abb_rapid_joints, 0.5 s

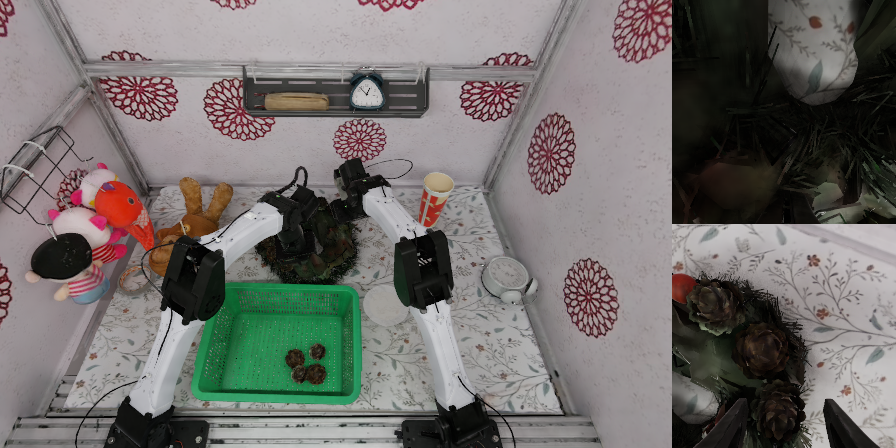R joints 20 142 129 -52 0 0, 558 -97 88, 46 17 -87, 35 -94 0, 59. L joints -32 139 122 -64 5 -41, 418 26 50, 7 -15 -99, 15 -98 16, 0. Camera -140 -56 873, 65 -1 -76, 0 -100 1
T_ROB_R: MoveAbsJ [19.6,141.5,129.0,-51.6,-0.5,0.3], vmax, fine, tool0;
T_ROB_R: g_MoveTo 58.5;
T_ROB_L: MoveAbsJ [-31.8,139.4,122.4,-64.1,5.5,-41.0], vmax, fine, tool0;
T_ROB_L: g_MoveTo 0.0;

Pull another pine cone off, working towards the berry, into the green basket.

T_ROB_R: MoveAbsJ [19.7,141.3,129.0,-51.7,-1.1,-0.4], vmax, fine, tool0;
T_ROB_R: g_MoveTo 59.4;
T_ROB_L: MoveAbsJ [-31.9,142.3,121.2,-62.4,4.7,-41.0], vmax, fine, tool0;
